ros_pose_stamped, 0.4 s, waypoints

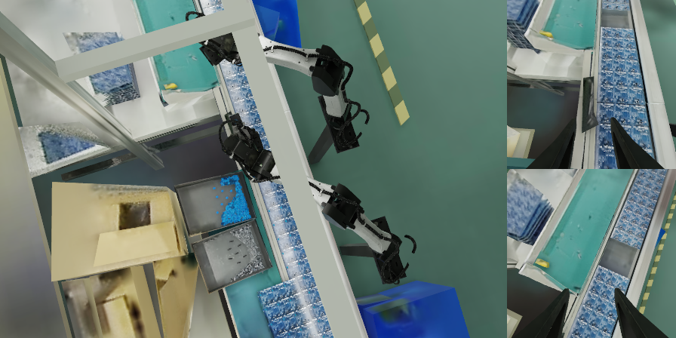R 340 -551 181, 22 -53 -82, -91 -41 3, 61. L 343 -269 101, 3 -70 -72, -100 -8 3, 47. Camera 414 100 1706, -5 -15 -99, -95 30 0
right_pose: {position: {x: 0.3401, y: -0.5513, z: 0.1812}, orientation: {x: 0.802, y: -0.515, z: 0.247, w: 0.175}}
right_gripper: {position: 0.0614}
left_pose: {position: {x: 0.3432, y: -0.2686, z: 0.1006}, orientation: {x: 0.684, y: -0.625, z: 0.266, w: 0.266}}
left_gripper: {position: 0.0465}

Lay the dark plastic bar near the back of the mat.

right_pose: {position: {x: 0.3401, y: -0.5513, z: 0.1814}, orientation: {x: 0.802, y: -0.515, z: 0.248, w: 0.175}}
right_gripper: {position: 0.0619}
left_pose: {position: {x: 0.3474, y: -0.2870, z: 0.0726}, orientation: {x: 0.696, y: -0.613, z: 0.275, w: 0.254}}
left_gripper: {position: 0.0640}
